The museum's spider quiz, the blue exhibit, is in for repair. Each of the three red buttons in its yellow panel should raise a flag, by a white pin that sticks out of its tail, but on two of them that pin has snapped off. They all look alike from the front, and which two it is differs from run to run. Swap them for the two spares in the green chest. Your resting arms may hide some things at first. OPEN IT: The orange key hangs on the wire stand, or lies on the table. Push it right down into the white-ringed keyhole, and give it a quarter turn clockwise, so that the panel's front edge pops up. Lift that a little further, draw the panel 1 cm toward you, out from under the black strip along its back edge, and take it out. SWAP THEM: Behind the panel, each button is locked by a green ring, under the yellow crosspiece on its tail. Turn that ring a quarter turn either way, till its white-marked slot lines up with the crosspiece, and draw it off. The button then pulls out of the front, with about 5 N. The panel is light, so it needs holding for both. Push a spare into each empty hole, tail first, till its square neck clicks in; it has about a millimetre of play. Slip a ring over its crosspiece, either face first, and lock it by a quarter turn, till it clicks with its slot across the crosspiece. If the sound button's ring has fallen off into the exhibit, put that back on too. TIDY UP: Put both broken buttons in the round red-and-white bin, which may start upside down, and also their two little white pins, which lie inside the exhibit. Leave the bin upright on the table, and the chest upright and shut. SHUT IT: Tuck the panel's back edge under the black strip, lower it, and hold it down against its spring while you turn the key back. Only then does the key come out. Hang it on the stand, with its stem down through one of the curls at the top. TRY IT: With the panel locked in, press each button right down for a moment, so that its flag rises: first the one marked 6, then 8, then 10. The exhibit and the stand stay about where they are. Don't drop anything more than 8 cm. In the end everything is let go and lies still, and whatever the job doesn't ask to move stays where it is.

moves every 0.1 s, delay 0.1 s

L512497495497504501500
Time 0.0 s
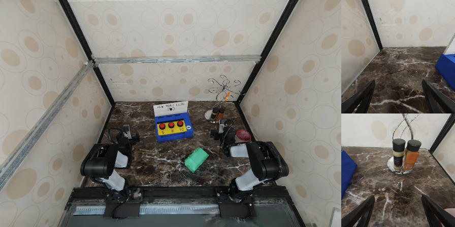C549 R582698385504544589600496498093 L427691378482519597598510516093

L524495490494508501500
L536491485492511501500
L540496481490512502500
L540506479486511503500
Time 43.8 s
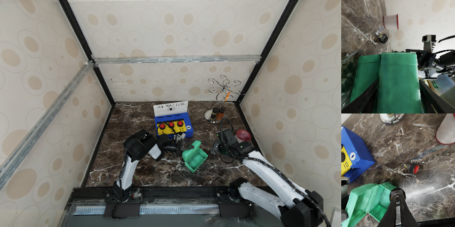C549 R566686342493588547589527463007 L533693343599505489505400495076

R497486538498495516493 L504500496506501507490
R498487542498495516493 L505501495508500509490
R497489543497495516493 L505502496510499511490
R500490545497496515493 L506502496510499512490
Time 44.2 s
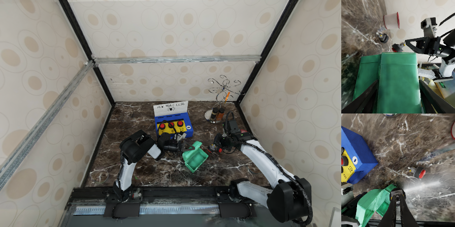C549 R568687352480590538584535460007 L534693341599512488510401486076

R503493546496497515493 L506503496510499513490
R503494545496497516493 L506503497510499513490
R504495543495498515493 L505504497510499513490
R506499542494498515493 L505504497511498514490
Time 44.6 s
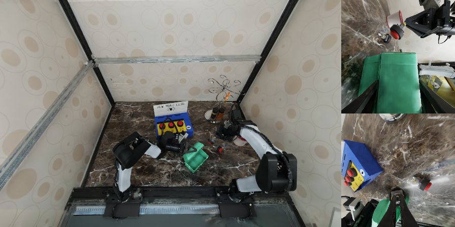C549 R572687365468589531578544454007 L535693340597524490520406474076

R507502539493498515493 L505504497511498514490
R509503538493499515493 L504504498511498514490
R510507536492499515493 L503505498511497514490
R511508535491499516493 L503505498511497514490
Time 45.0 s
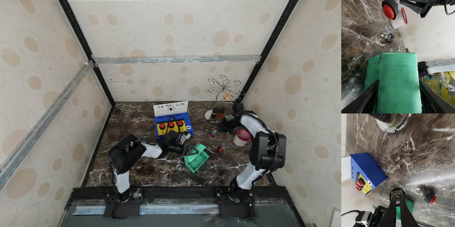C549 R577690379457587525570550449007 L537693338593536494531413462076

R512509533491499516493 L502505498511497514490
R514513529490499516493 L502506499511497514490
R515515525489500516493 L502506499511497514490
R515516522489500516493 L501506499511496514490
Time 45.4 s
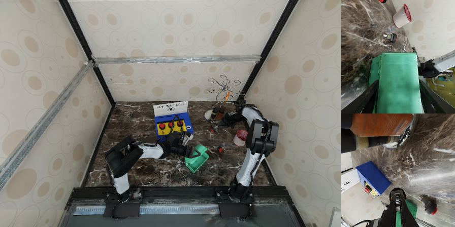C549 R584695391447582519562554443007 L538694337589546499540423451076

R515520518489500516493 L501507499513496516490
R513522514489500516493 L500507499513496517490
R508517507491499513493 L499507500510496514490
R501518501493499510493 L498507500511496515490
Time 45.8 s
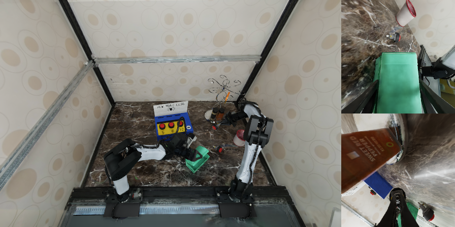C549 R592703399438577514555555437007 L540695335582557507549436441076

R496516497495499508493 L498507500512495515490
R495513498497499506493 L498507501510495513490
R495515499497499505493 L497507501511495514490
R496517500498499504493 L497507501512495514490
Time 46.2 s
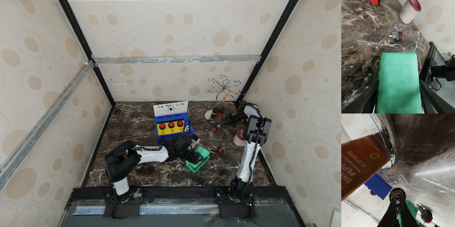C549 R593707399434575511552555435007 L541697334575565515556451433076

R496516500498499504493 L497507501510495513490
R496513500499499504493 L497508502511495514490
R496510500499499504493 L497509503513494516490
R496508500499500504493 L499509503515494517490
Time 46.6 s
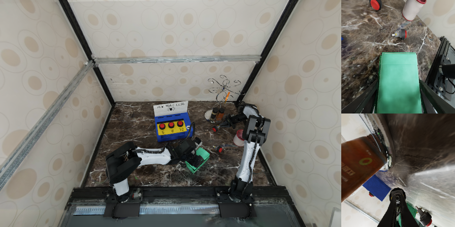C549 R593709399434574510552555435007 L541698333566571524561468428076

R496508499498500504493 L499510503517494518490
R496508499498500504529 L498509503515494516490
R496508498498500504529 L497508504513494514490
R497507498498500503522 L496505505508494509490
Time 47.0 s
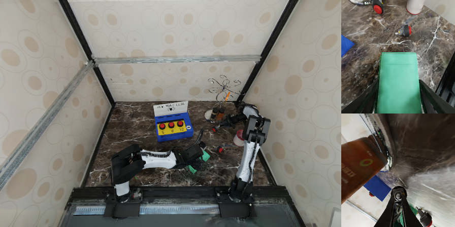C549 R592710400433574510552556435024 L542701332554575538564492424076

R498504498 L496503505504495505490
R499501499 L496501505501495503490
L498501504500495501490
L498500504500495501490
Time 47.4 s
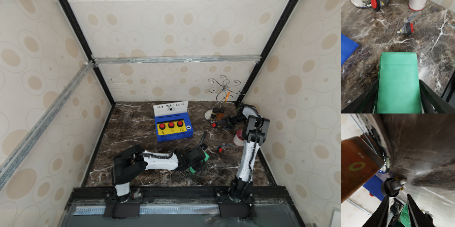C549 R592711400431572509551557435035 L542702332550576542564500424076

L498500504500495500490
L498501504499495500490
L499500502499496500490
L500500502499497500490
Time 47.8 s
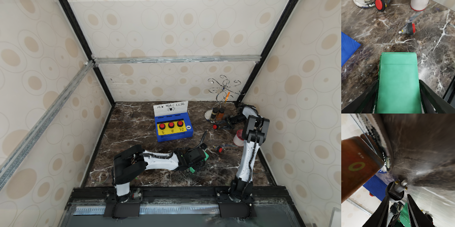C549 R592711400431572509550557435035 L541702333549576543566500425075

hold
L500501500
hold
hold
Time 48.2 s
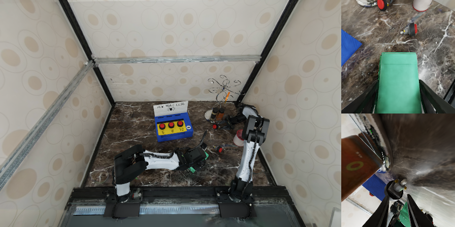C549 R592711399431572509550556434035 L541702334548576544568500427075

hold
hold
L500500499500501500517
L500500499500501500517
L500500499500501500513
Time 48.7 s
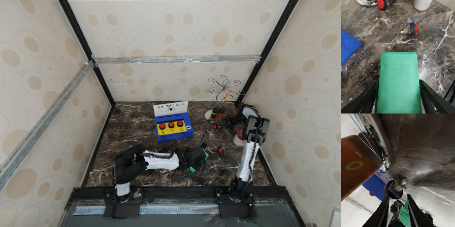C549 R592711399431572509550556434035 L541702333547576544568500427085

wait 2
L501498500
L498490496
L494481493
L490471490500499498500
L487460489500498495500
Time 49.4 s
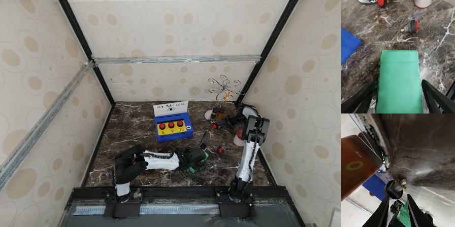C549 R592711399431572509550556434035 L540702333546577544568501427091

L487461493501493490500
L485471498500489487500
L485485503499485485493
L488488507499483482493
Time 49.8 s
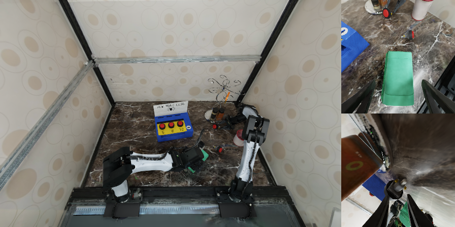C549 R592711399431572509550556434035 L536692331550573547571496430090

L492484511500482478492
L493479515501481475495
R501492500 L494476517502480473494
R503484499 L495476517502480472500
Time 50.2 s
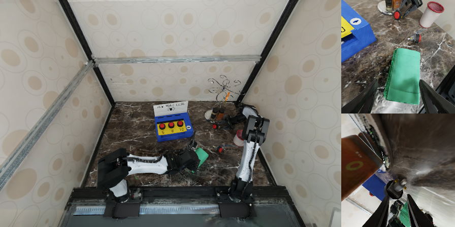C549 R592711399431572509550556434035 L532693332551567553580485442080

R504471495501500498500 L494477517502480472494
R504461489502500496500 L492477518502480472495
R501454481504500492500 L492477518503481473493
R497445476508500489500 L492477517503482474500
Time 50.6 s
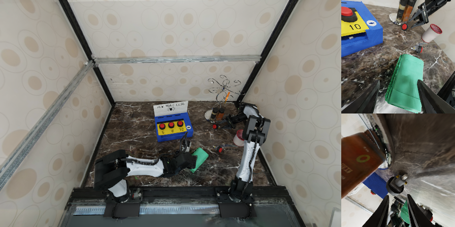C549 R592707398432573508551555434035 L529693335553557563585470456072

R495447475509500488500 L493477516503484477500
R497452478511501486500 L492479515502485478500
R497459479511502484500 L491480515502485478500
R496465478510502484500 L490483515502486480500
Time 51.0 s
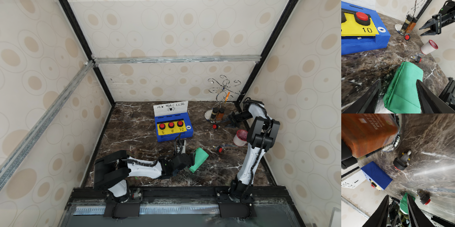C549 R592693391439578513556554437035 L527691338552548570584458466069

R497461480511503483500 L489485515502485480492
R498459481512503482500 L489487515502485480492
R499463483511503484500 L489490514501486481500
R499462483511504483500 L487494514501486481500
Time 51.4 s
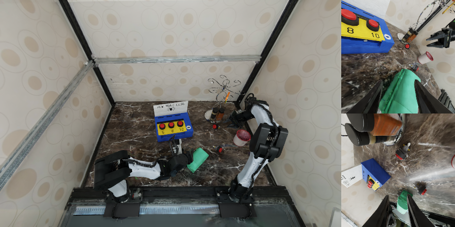C549 R590680382452585521564550442035 L524688342550538578579444477062

R499462484511504482500 L486495515501485481500
R500468486510504484500 L487495513501486483500
R499465487511504483500 L487495513501485482492
R500463486511505482500 L486494514501484480492
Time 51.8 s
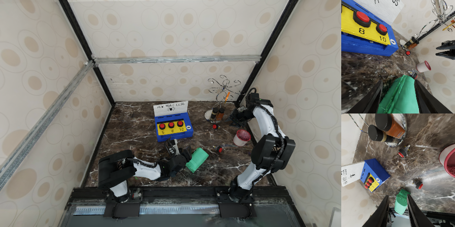C549 R588670377464589529570546446035 L522688345545532583574435485062

R500471488509505485500 L487496512501487483500
R501466489510505484500 L485497513501486482500
R502462491512506482500 L483497513501485480500
R501455495514506479500 L482498515501483478492
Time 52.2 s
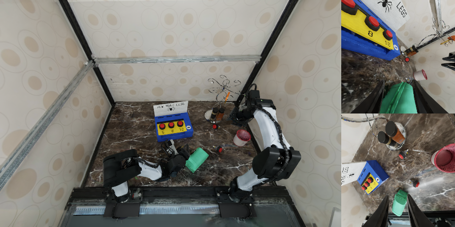C549 R587661373477590536576540449035 L519688348539526588566425493054

R500447498517506478500 L481500515501481477492
R503446503519507477500 L481499515501481476492
R504449506518508477500 L481499514501481475500
R505454511518509477496 L482498514501481475494
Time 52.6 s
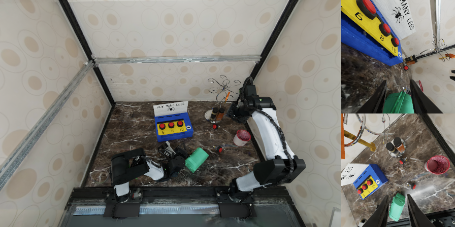C549 R583647372497588547584528453035 L514691352527520594550413504044

R506454516519510477500 L482498514501480475500
R506458522519510477500 L484498514502480474494
R505461529518510478500 L486498513502480474500
R507470524515509484500 L489498510502486480500
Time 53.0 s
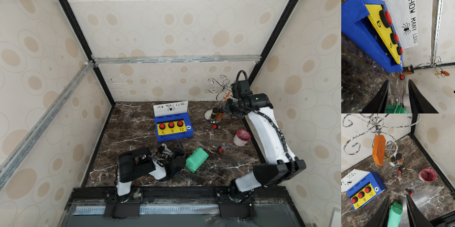C549 R581637376516580558588515455032 L510692355513515598530405511037

R507472526515509486500 L489498508502487483500
R507472524516508487500 L490499507501488485500
R503470525517506488500 L492500507501489486500
R501472523516505490500 L492502506501490489500
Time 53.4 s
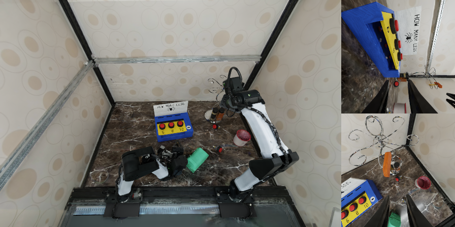C549 R581633382530573562588505452032 L508692357503513599513402512036

R502473521515505491500 L492504505500492492494
R502474519514504493500 L492505505500493494493
R502476517513504494500 L494503504500494495500
R501477515512503495500 L495503504500494495500
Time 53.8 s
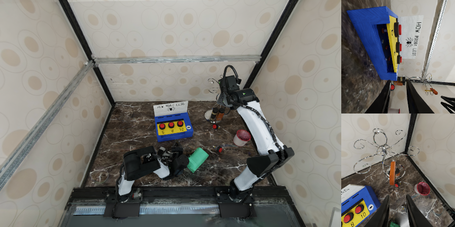C549 R580631386536567565587501451032 L507693358498512599504401512030

R500477514512503495500 L495504504499495496500
R499477514512503495500 L495504504499495496500
R500478512511503496500 L494504503499496498500
R501480510510503498500 L495503503500496499500
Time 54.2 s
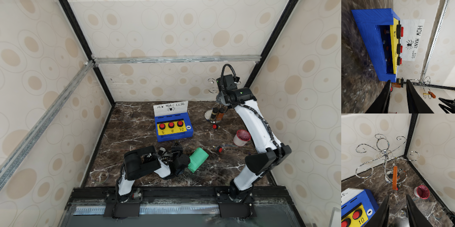C549 R580629390539563567587498451032 L506693358495512599498401512029

R502482507510503499500 L496503502
R502482505509502499500 L497502502
R502483505509502499500 L497501502
R501483504509502499500 L497501502
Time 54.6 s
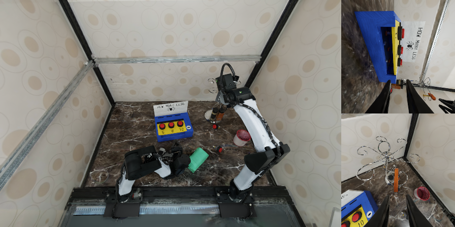C549 R580628391540561568587497451032 L506694358493512599497401512029

R501485503508502500500 L498501502
R501488501506502500500
R501492499504501501500
R501495498
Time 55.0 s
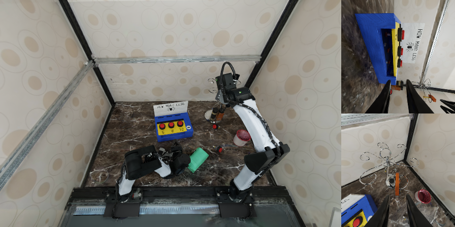C549 R580626392542557570586499449032 L505694359492512599497401512029

R501496497
R500499497
R500502498
R499504500
